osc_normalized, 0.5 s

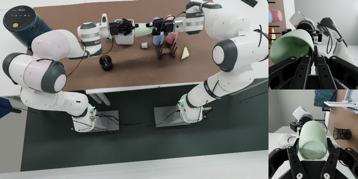R 421 -95 269, -5 100 -1, 6 0 -100, 67. L 417 -31 306, 5 -100 0, 0 0 100, 6. Camera -221 28 1098, 29 -2 -96, -8 -100 -1

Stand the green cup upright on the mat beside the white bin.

[-0.001, -0.002, -0.002, 0.004, -0.008, -0.003, -1.00, 0.005, 0.000, 0.003, 0.000, -0.002, -0.011, 0.99]
